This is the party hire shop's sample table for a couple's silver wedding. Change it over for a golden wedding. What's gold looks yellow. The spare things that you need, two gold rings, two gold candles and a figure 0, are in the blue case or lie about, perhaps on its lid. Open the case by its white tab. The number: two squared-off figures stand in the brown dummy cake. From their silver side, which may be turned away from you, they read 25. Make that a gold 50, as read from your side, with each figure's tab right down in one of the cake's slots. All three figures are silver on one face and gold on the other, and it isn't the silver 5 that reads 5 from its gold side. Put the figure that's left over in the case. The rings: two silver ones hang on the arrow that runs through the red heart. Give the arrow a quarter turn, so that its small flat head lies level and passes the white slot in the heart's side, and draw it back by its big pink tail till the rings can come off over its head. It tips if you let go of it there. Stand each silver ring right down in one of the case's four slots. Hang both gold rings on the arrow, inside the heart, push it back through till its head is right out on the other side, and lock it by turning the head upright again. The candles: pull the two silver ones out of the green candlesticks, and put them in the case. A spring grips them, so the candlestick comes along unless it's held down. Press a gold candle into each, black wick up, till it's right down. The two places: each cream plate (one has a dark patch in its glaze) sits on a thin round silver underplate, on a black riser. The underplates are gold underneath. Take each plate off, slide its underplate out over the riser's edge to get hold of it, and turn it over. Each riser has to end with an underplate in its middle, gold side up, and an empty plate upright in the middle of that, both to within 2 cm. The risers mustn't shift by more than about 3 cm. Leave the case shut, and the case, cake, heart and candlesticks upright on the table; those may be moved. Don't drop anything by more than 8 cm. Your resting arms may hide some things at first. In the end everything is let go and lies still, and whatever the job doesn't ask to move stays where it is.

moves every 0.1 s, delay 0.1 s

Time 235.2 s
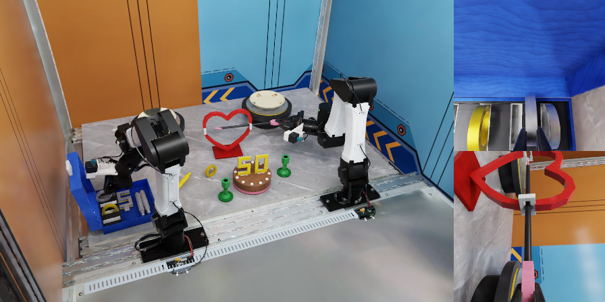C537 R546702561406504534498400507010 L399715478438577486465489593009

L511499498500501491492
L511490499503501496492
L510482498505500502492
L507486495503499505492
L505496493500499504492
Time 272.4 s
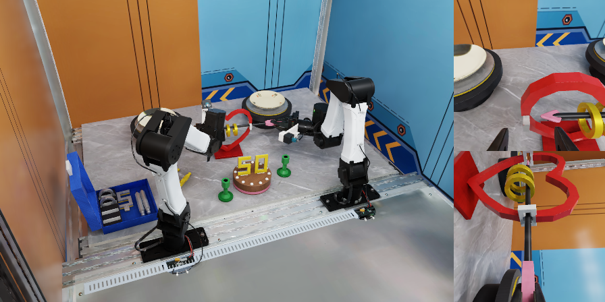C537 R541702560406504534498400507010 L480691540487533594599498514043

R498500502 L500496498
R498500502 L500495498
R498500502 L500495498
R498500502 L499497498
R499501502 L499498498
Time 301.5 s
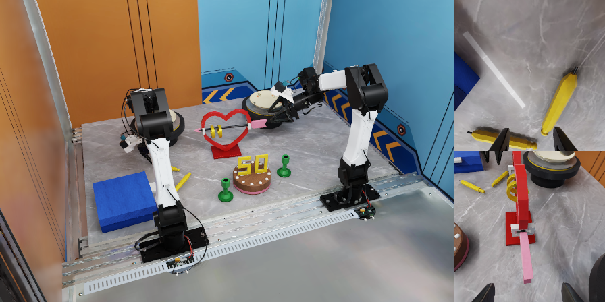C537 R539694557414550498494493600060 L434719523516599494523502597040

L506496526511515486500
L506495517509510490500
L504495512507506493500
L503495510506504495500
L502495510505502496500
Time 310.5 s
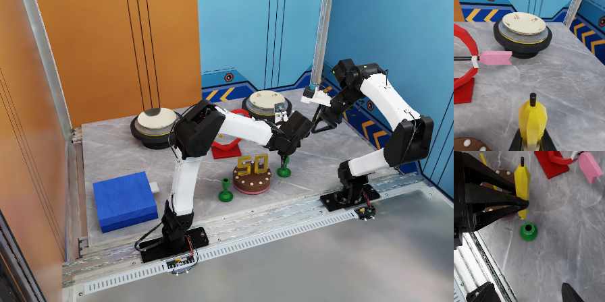C537 R570678513445582514523500597060 L546686521508540592599486497015

L515491509513500501490
L512501508510499503490
L507505505507499503490
L503506501505499503490
L500499500504498501490
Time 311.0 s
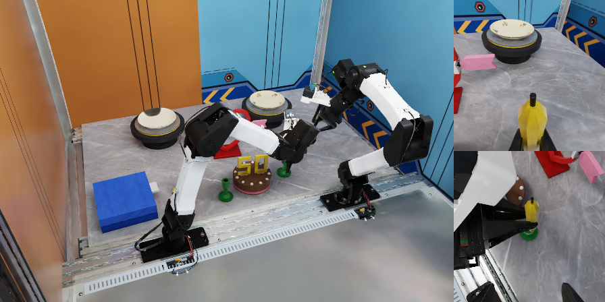C537 R570678513445582513523500597060 L551692522509535593600493493015

L500494501504498500490
L500490502505497499490
L499490503505497498490
L499489503505497498490
L499489503505497498490
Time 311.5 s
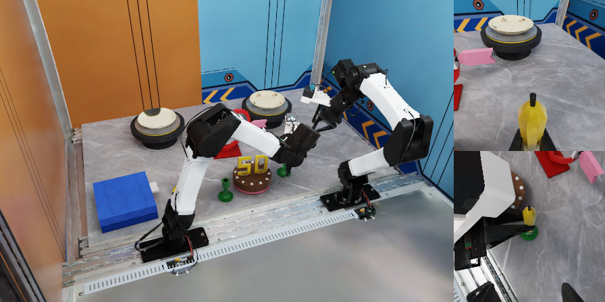C537 R570678513445582513523500597060 L551693521509535593600495493015

L499489503505497498490
L499489504505497498490
L499488504505497498490
L499489504505497498490
L499488504505497498490
L499488504505497498490
L499488504505497498490
L499488504505497498490
L499488504505497498490
L499490503504498498490
L500492502503499498490
L500495501
L500497501
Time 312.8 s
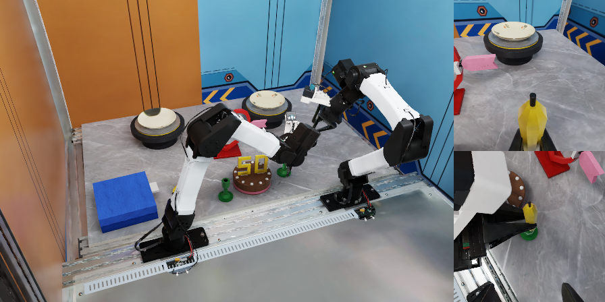C537 R570678513445582513523500597060 L551691522508532595600494494015

L499498500
hold
hold
hold
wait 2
L500498500
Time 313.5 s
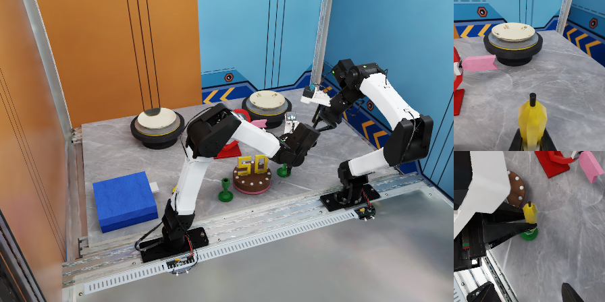C537 R570678513445582513523500597060 L551691522507532595600494494015

L500497500
L500497500
L498500502500499500490
L497504503499499501490
L496507504499498501490
L496510504499498502490
L496511504498498503490
L497511504498499502490
L497512504498499503490
L498514504498499503490
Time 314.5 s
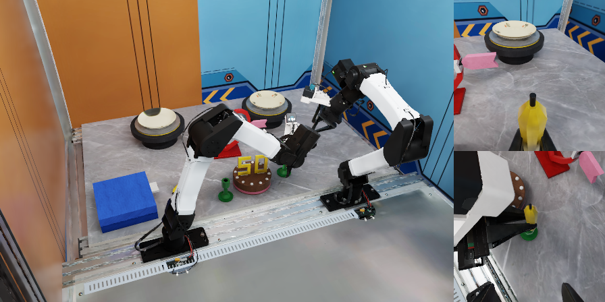C537 R570678513445582513523500597060 L551693522506532595600495495015

L499516503498499503490
L499516503498499503490
L499514503497500503490
L499517502496501504490
L499520501495501505490
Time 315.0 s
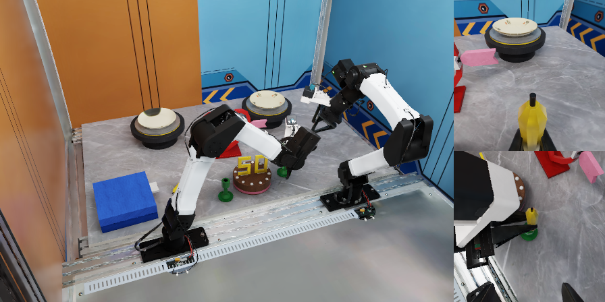C537 R570678513445582513523500597060 L551695522505532595600497496015

L499523500494501506490
L499526500493502507490
L500529499493502508490
L500532499492503509490
L500532498491503509490
L499532498491504509490
L499532497491504509490
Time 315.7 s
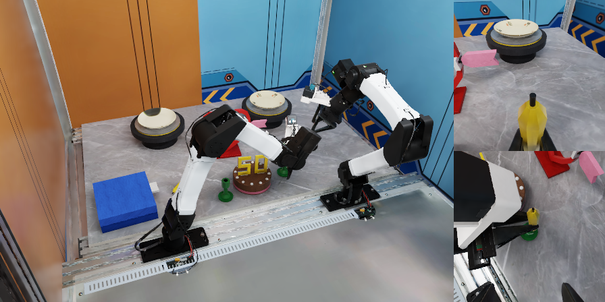C537 R570678513445582513523500597060 L551695523504532595600497497015

L498532497491504509490
L498532497491504509490
L498532497491504509490
L498532497491504509490
L498532497491504509490
L499531497491503509490
L498522498493503506490
L497512498495502503490
L495503498497502501490
L494495499498501499490
L496488499503503496490
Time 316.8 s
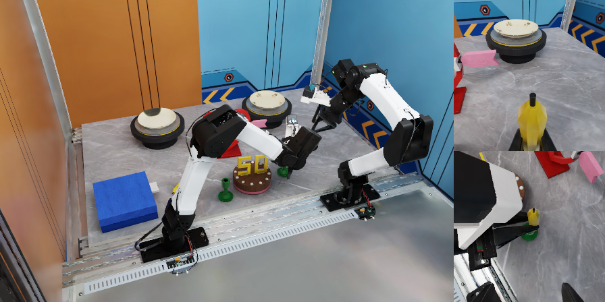C537 R570678513445582513523500597060 L551695523504532595600497496015

L499481501507505493490
L500483500508506494490
L502486499507505496490
L502488498505505497490
L502488498503504497490
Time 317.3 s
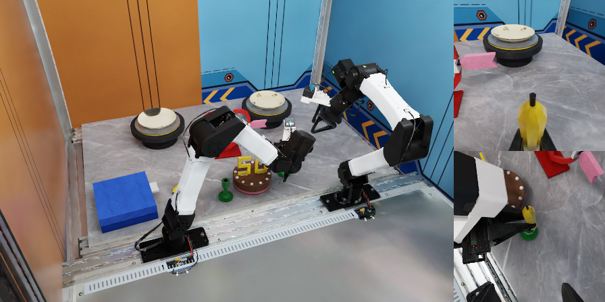C537 R570678513445582513523500597060 L550695522509526596600495492015

L502488499502503497490
L502488499501502498490
L502488499501502497490
L502489499501502497490
L502488499501502497490
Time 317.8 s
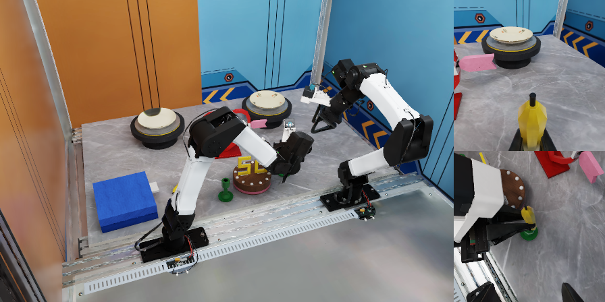C537 R570678513445582513523500597060 L550695522510525596599495491015

L502488499501502497490
L502488499501502497490
L502489499501502497490
L502488499501502497490
L502488499501501496490
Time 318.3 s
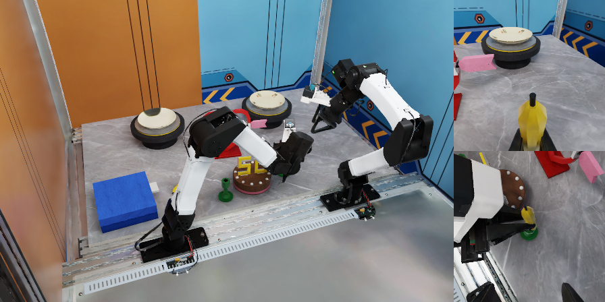C537 R570678513445582513523500597060 L550695522511525596599496490015

L502488499501501496490
L502488499501501496490
L502488499501501496490
L502488499501501496490
L501488499501501496490
L501489499501501497490
L501489499501501497490
L501488499501501497490
L501489499501501497490
L501489499501501497490
L501489500501501497490
L501489500501501497490
L501489499501501497490
L501489500501501497490
L500489500501501497490
L500488500501500497490
L500489500501500497490
L500489500501500497490
L500489500501500497490
L500488500501500497490
L500488500501500497490
L500489500501500497490
L500488500501500497490
L500489500501500497490
L500489500501500497490
L500489500501500497490
L500489500501500497490
L500488500501500497490
L500489500501500497490
L501491500
